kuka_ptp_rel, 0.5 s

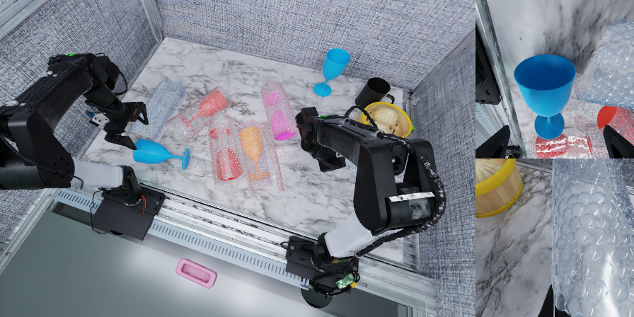R joints 25 99 57 -51 45 96, 297 -300 69, 25 -66 -71, -94 -34 -2, 1. L joints 21 72 55 -79 13 -77, 166 327 122, -2 -25 -97, 99 13 -6, 93. Camera -91 -80 710, 41 13 -90, 30 -95 0

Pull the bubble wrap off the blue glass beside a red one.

R: PTP_REL {A1 -0.22, A2 0.01, A3 -1.29, A4 2.97, A5 -0.25, A6 -0.35}
R: GRIP(0.0)
L: PTP_REL {A1 0.22, A2 0.07, A3 -0.06, A4 -0.06, A5 0.09, A6 0.21}
L: GRIP(92.6)
